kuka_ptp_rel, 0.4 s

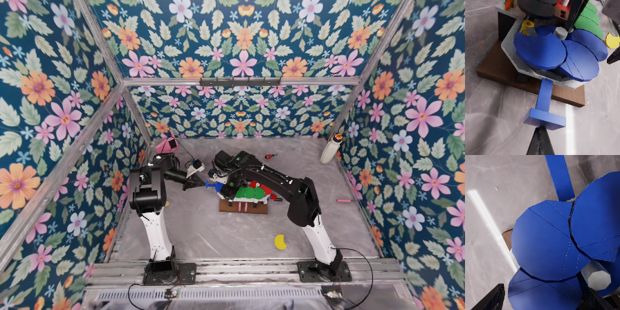R joints 50 129 123 -73 -1 -13, 303 67 112, 7 16 -99, 90 -44 -1, 70. L joints 6 120 84 -69 59 88, 356 198 89, -5 -86 -51, -95 -11 29, 0. Camera -119 62 883, 64 -1 -77, -1 -100 0

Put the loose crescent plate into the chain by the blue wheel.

R: PTP_REL {A1 -0.07, A2 0.11, A3 4.67, A4 -4.61, A5 -0.02, A6 -0.10}
R: GRIP(69.3)
